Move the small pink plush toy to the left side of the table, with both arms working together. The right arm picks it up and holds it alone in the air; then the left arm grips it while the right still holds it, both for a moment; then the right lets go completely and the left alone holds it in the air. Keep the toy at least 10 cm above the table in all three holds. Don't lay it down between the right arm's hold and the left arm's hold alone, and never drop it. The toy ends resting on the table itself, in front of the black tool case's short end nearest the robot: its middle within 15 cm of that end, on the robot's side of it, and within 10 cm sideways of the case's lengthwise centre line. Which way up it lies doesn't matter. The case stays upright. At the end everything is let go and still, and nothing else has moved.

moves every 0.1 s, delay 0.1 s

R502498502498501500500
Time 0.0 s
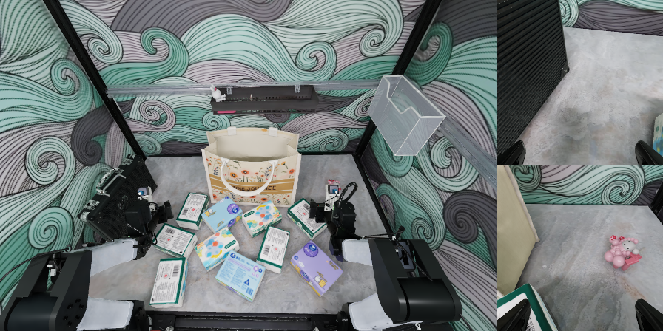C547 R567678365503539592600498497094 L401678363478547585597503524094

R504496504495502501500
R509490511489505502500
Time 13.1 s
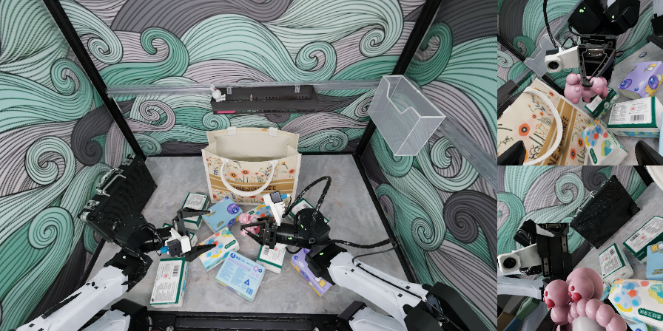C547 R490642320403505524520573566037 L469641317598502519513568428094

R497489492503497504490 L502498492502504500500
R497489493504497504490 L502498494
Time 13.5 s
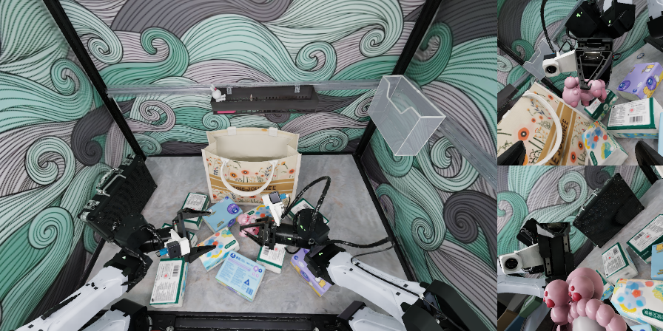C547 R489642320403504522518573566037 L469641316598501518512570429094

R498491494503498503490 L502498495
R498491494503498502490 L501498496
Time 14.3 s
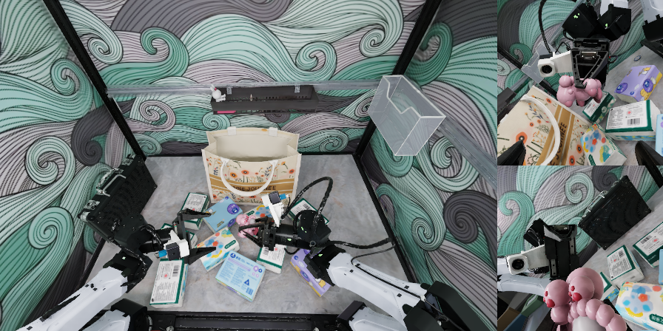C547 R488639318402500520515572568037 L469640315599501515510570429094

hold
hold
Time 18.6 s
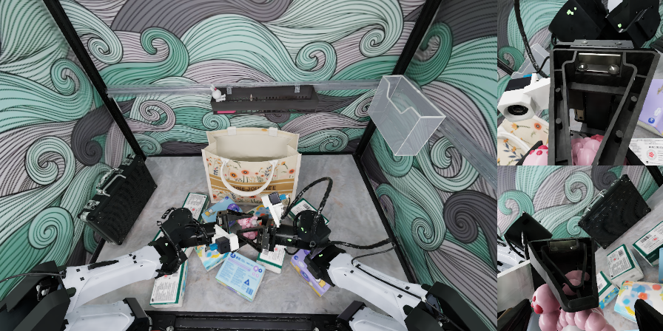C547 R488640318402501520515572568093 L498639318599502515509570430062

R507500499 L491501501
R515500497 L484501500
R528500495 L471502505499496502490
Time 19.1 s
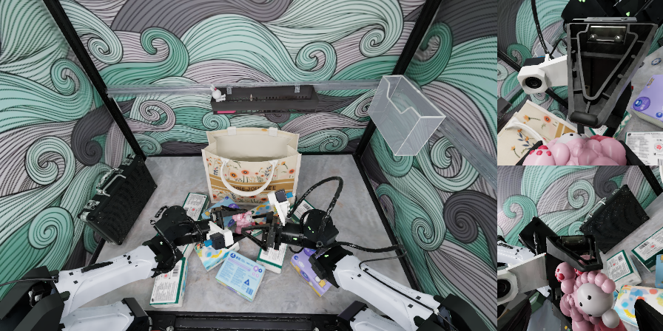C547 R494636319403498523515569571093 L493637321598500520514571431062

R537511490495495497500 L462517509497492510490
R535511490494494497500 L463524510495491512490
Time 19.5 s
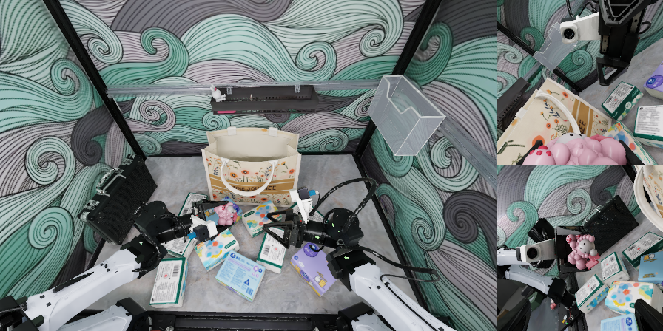C547 R507633319403497526517568571093 L480636328594505533519573434062

R524509489493492498500 L463527509494489514490
R518507490494493499500 L466524508494489513490
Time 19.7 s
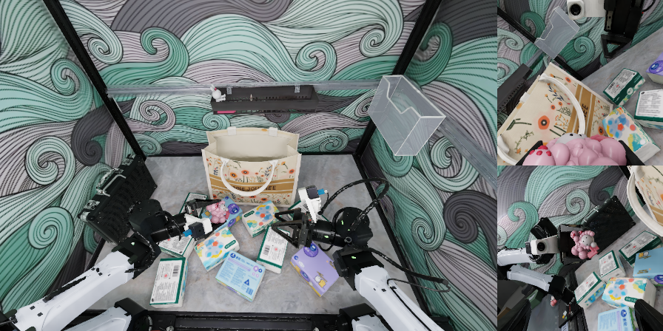C547 R512633319403498525517568571093 L474638330591510539520572434062

R513506491495494499500 L464522506494489513490
R509503492496494499500 L462519505494488513490
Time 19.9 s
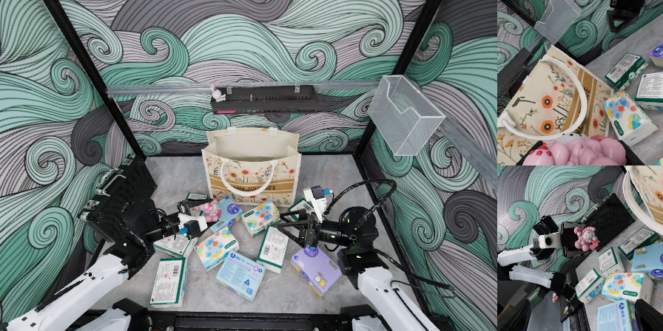C547 R516634319403499524517570570093 L468640333588516546521572434062

R506502493497495499500 L465515504495489512490
R504502495497496500500 L464515499495489513490
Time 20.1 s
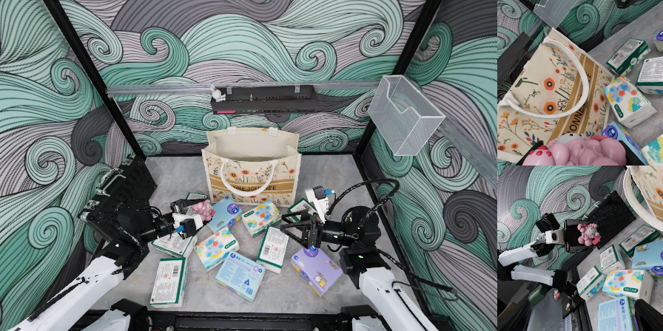C547 R517634318403500523516570570093 L462642335583522552523572434062

R501504495497497500500 L462517496493488514490
R501504496497497500500 L466516495494489512490
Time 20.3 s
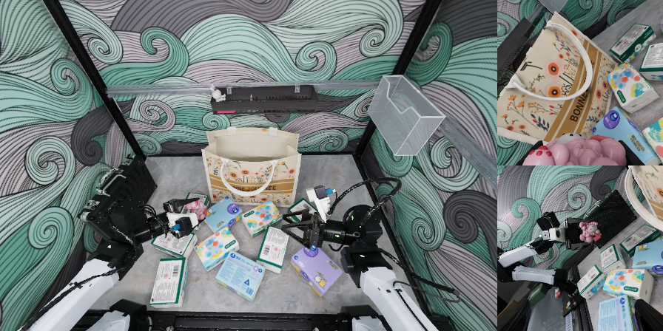C547 R517633318402500522515570570093 L456643335578527557524572434062

R501504497497498500500 L464517492492489513490
R501504497497498500500 L462520489490489513490
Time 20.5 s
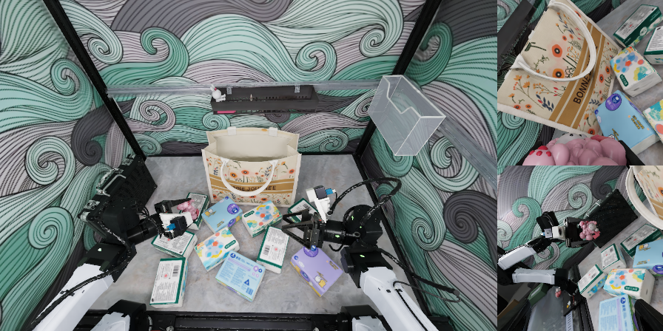C547 R517633318402500521515570570093 L450644336572532562525572435062

R501504498497499500500 L467518488491490512490
R500504499497499500500 L467519484490490512490
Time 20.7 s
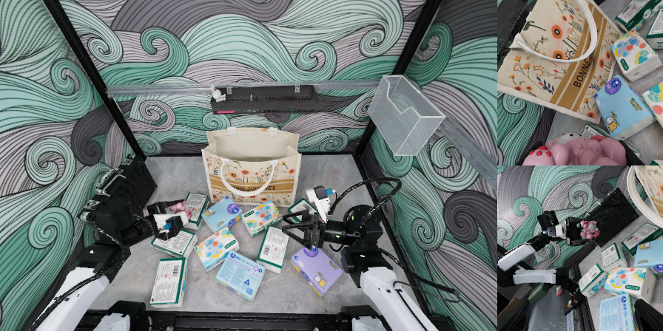C547 R518633317402500520514570570093 L444645336565537566526571435062

R500504499 L466521481488490512490
R500503500 L470519483489491511490
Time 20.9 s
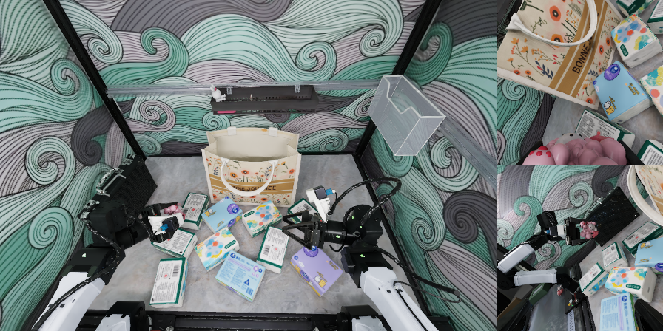C547 R518634317402500520514570570093 L438646334559543569526570434062

R500503500 L469519480488490511490
R500503501 L468521476486490511490
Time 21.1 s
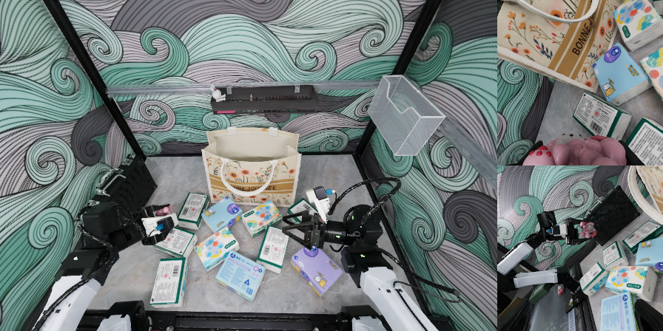C547 R518634317402500519514571569093 L433648333551549571528569433062

R500502501 L473518479488492509490
R500502500 L473519477487491509490
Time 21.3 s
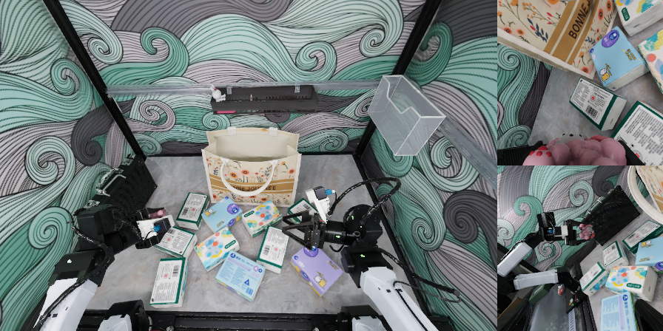C547 R518634317402500519514571569093 L427650331544554572529567432062

L472520474485490509490
L478517478487492507490
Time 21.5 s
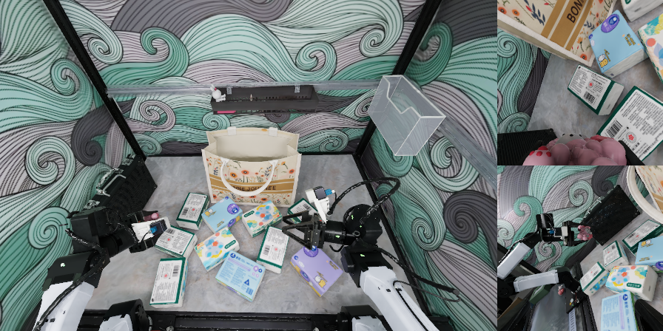C547 R518634317402500519514571569093 L422651329537559572531565431062

L476517476485491507490
L474518474483490507490
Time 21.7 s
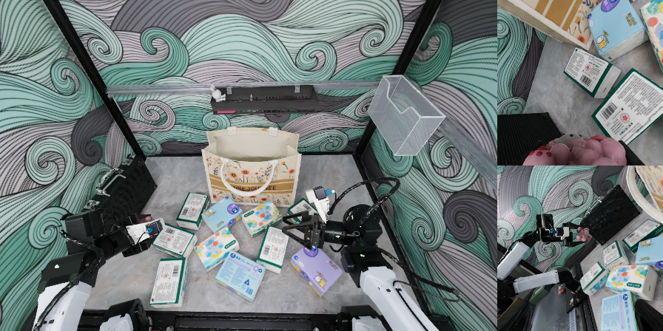C547 R518634317402500519514572568093 L418653327530564571533562429062

L467519473481487507490
L465521472479486506490
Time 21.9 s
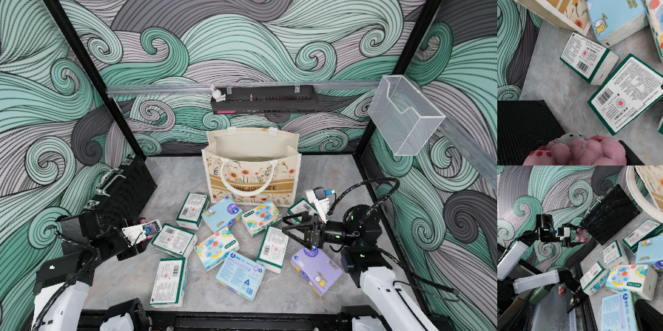C547 R518634317402500519514572568093 L413654324522569569537559428062

L465524473478486505490
L466523474477486505490
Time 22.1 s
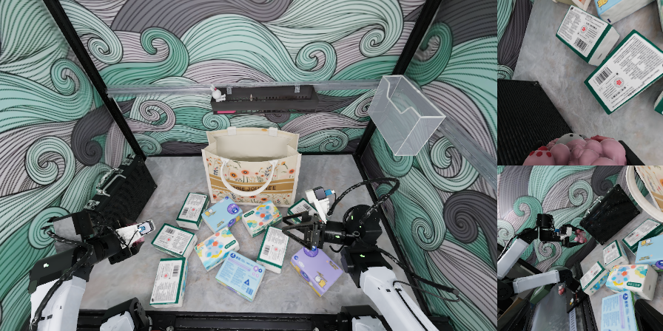C547 R518634317402500519514572568093 L406656322513576564542554427062

L465522476478487504490
L464521478478486504490
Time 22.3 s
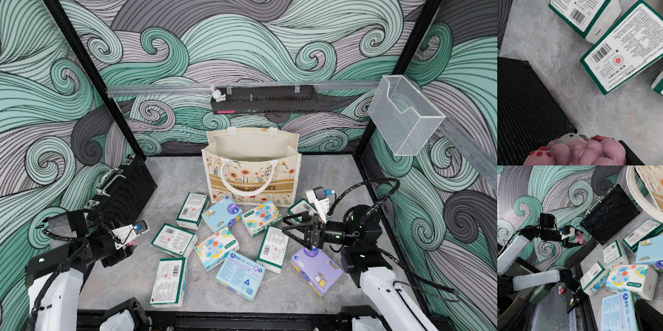C547 R518634317402500519514572568093 L399658319505582557548548426062

L476516482484491503490
L478517482484492502490
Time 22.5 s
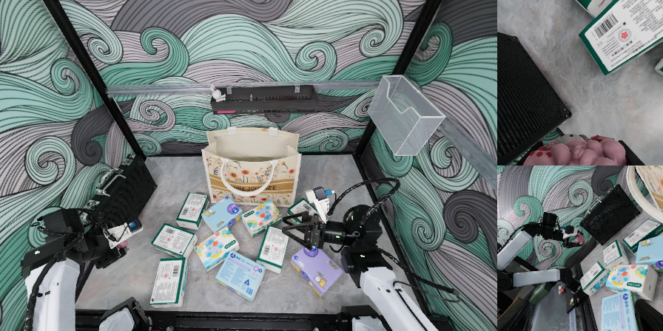C547 R518634317402500519514572568093 L393661318499587549553542427062

L474519481484491502490
L477516483486492501490
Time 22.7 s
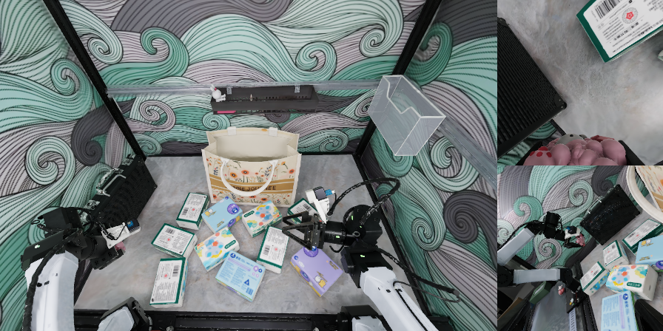C547 R518634317402500519514572568093 L389663316495590543557538427062

L477519483486493501490
L476523483485493501490
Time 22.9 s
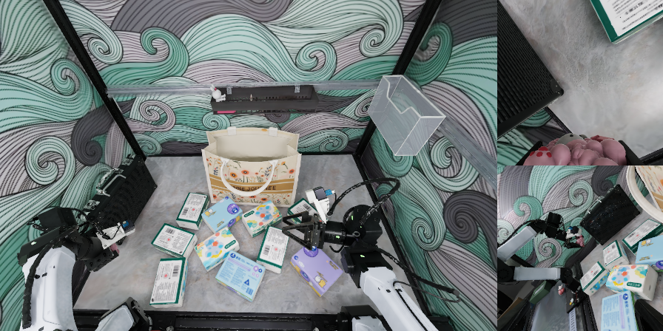C547 R518634317402500519514572568093 L384666315492593536561533428062

L474523483486492502490
L475529484487494501490
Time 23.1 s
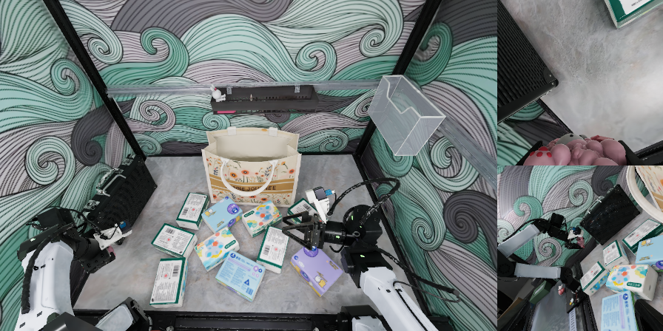C547 R518634317402500519514572568093 L379670313489595529565529430062

L478534484489495501490
L480539484489496500490
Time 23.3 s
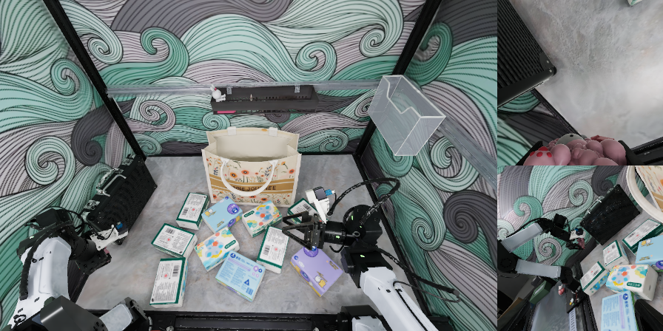C547 R518634317402500519514572568093 L374673312486596523568526432062

L490532485491498499490
L495529489494500499490
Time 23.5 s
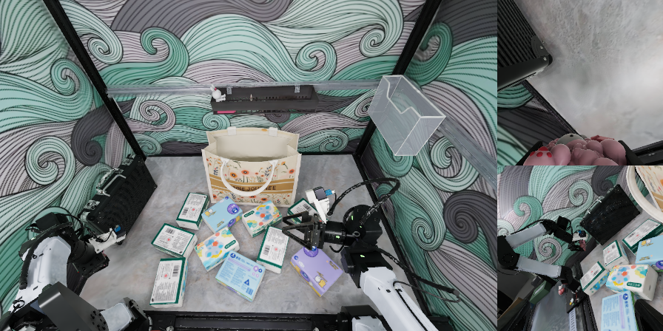C547 R518634317402500519514572568093 L370678310485597518571523433062

L500528491496502499490
L503530490496502497490
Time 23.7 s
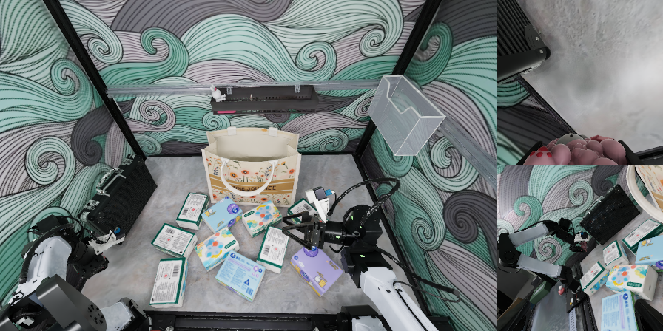C547 R518634317402500519514572568093 L368681310483597517571524434062

L504529490495502497490
L504524491496502497490
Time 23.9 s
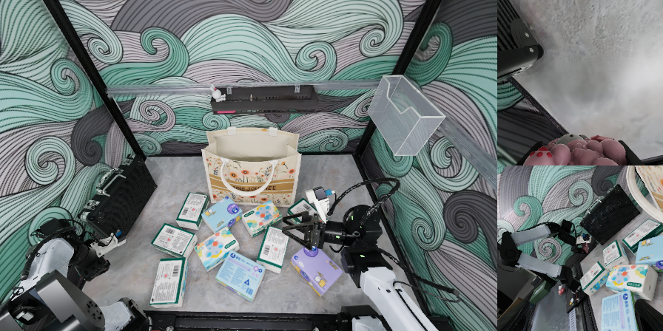C547 R518634317402500519514572568093 L367685309483597516571523434061

L505521492497502497490
L507519491497502497490
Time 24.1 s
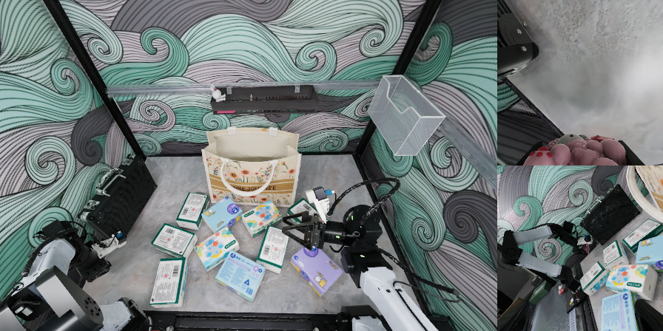C547 R518634317402500519514572568093 L367688309483597516572523434061

L508518491496502496490
L509515490496503496490
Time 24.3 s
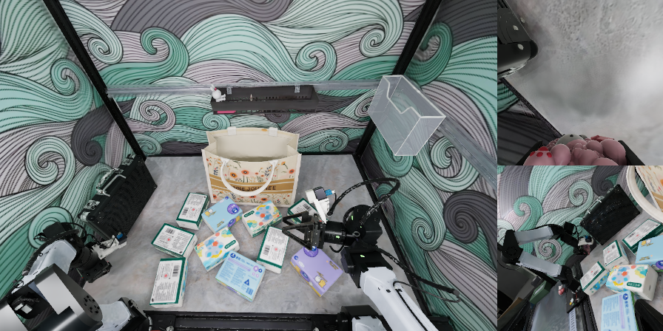C547 R518634317402500519514572568093 L366690309482597516572524434061

L510516490496503496490
L511517489496503496490
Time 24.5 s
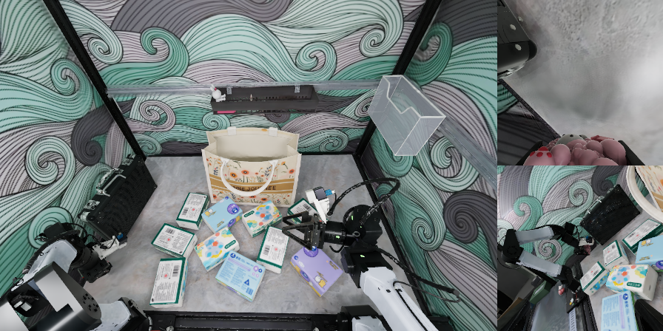C547 R518634317402500519514572568093 L365691310482597516571524434061

L512516490496502495490
L512513490496502495533
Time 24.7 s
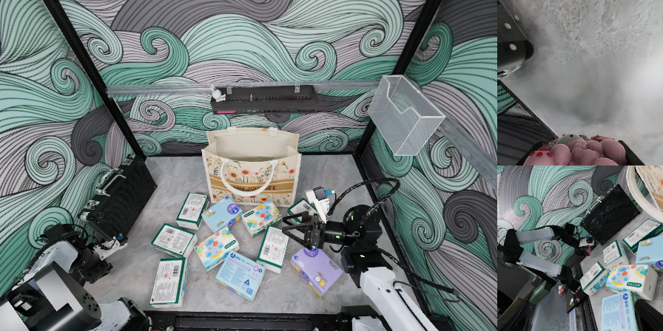C547 R518634317402500519514572568093 L365692309482597516571524434061

L511511490496502495533
L512510489496502495528
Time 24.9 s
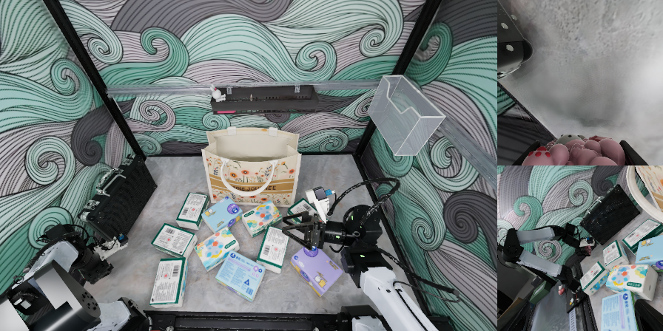C547 R518634317402500519514572568093 L365692310482597516571525434079

L513510489495502495500
L514511489495502495500
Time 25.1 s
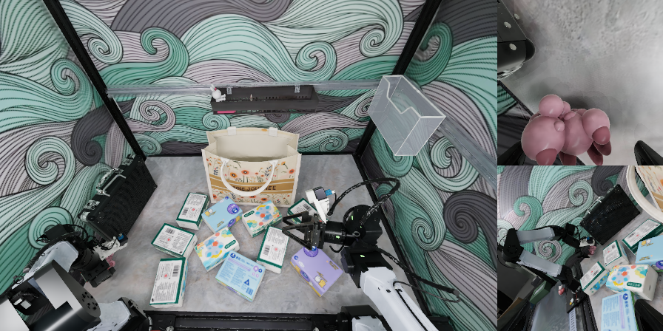C547 R518634317402500519514572568093 L365692310481597517571525434093

L513509490496502495500
L510506492496502496500
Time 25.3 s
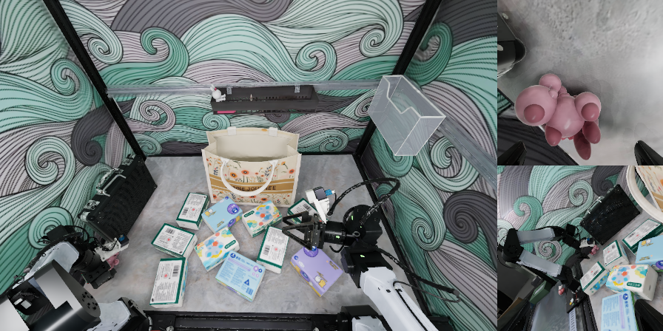C547 R518634317402500519514572568093 L366694308483597515571523434093

L506503495498502497500
L503501498
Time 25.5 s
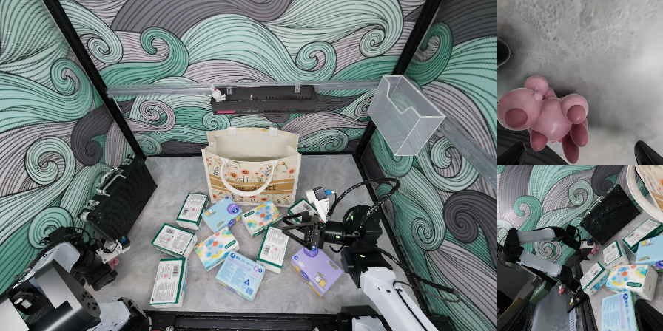C547 R518634317402500519514572568093 L368694307485598513571520433093

L502500499
hold
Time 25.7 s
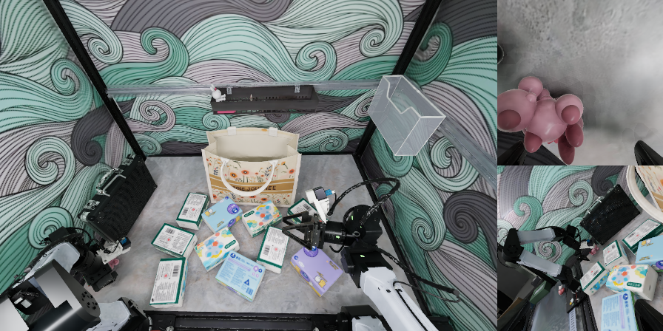C547 R518634317402500519514572568093 L368695307486598513571519432093

hold
hold
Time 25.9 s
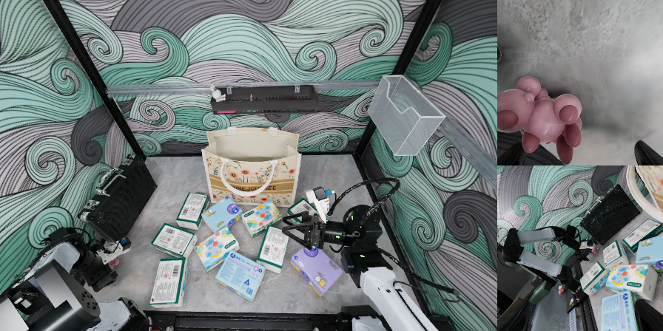C547 R518634317402500519514572568093 L368695306486598512571519432093

hold
L501489501
L501479500
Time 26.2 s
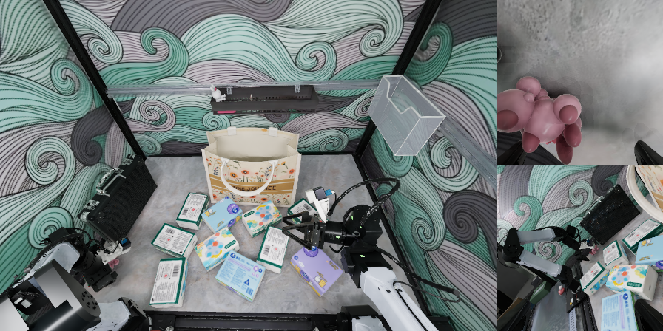C547 R518634317402500519514572568093 L368695306486598512571518432093

L502458500
L501440501
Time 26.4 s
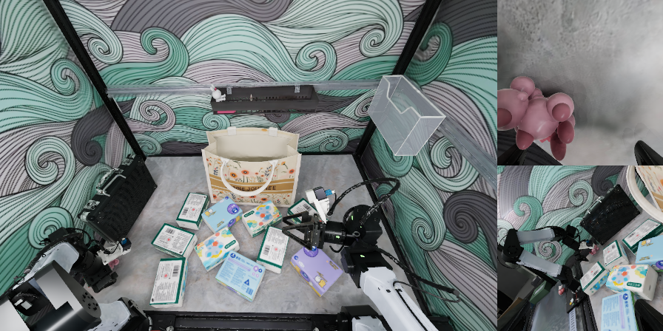C547 R518634317402500519514572568093 L369693306488599511571517431093

L512433499
L526437493
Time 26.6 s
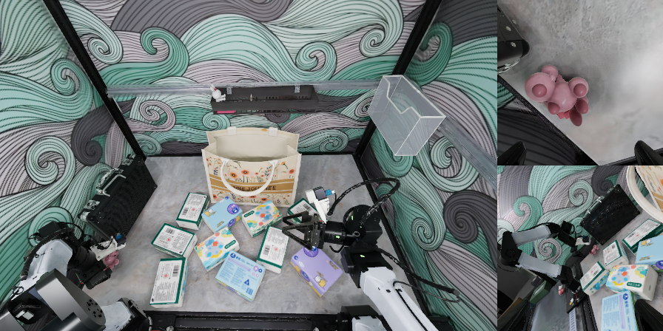C547 R518634317402500519514572568093 L368683307485598514570521432093

L534453489497499497500
L533465489497498497500
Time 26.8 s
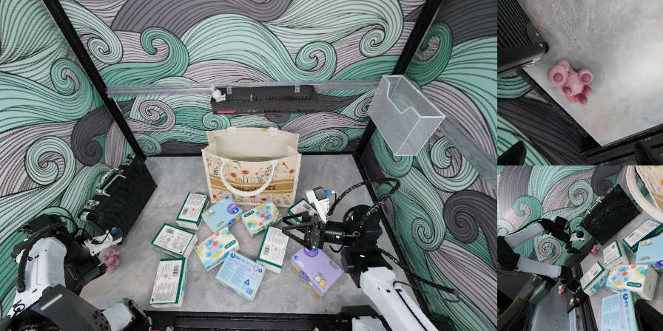C547 R518634317402500519514572568093 L371673307484597516569523431093

L522481490496497497500
L511489492497496499500
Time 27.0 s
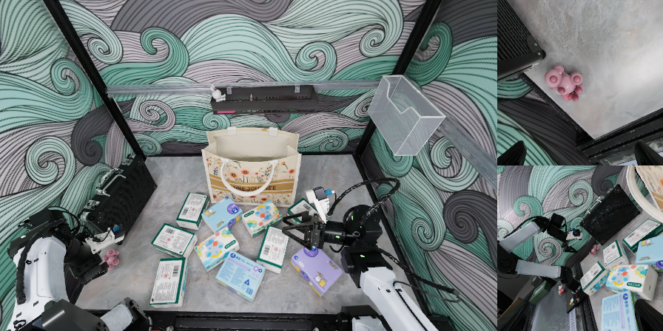C547 R518634317402500519514572568093 L376668306486598515569520430093

L502493496498496501500
L498493499500497502500
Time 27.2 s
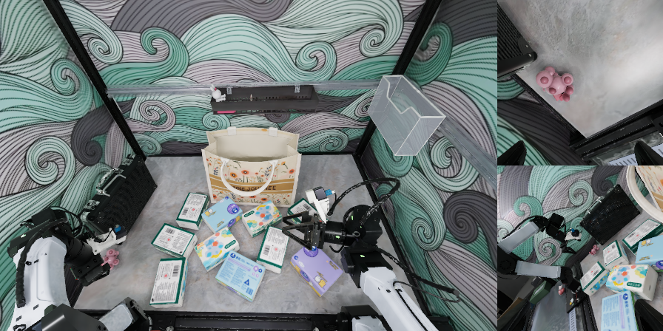C547 R518634317402500519514572568093 L378668304488599513570517431093

L497492501501498503500
L496492502501499503500
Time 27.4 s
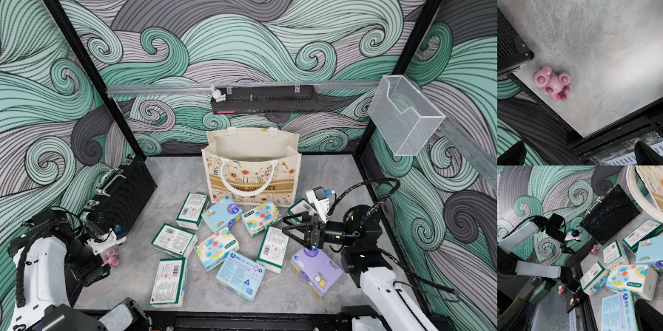C547 R518634317402500519514572568093 L379668304489599512571516431093

L496493502501499503500
L497495501
